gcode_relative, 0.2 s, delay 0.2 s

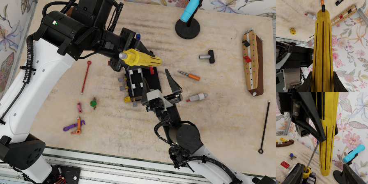R 346 -24 238, 88 44 19, 35 -85 39, 67. L 371 5 294, -1 -85 -53, 84 -30 46, 30. Camera 159 1 764, 25 4 -97, 13 -99 -1

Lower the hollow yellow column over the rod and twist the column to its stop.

T1 G91 G1 X0.0 Y0.0 Z0.0 A0.0 B0.0 C0.0 S67.8
T2 G91 G1 X0.0 Y0.0 Z0.0 A0.0 B0.0 C0.0 S0.0
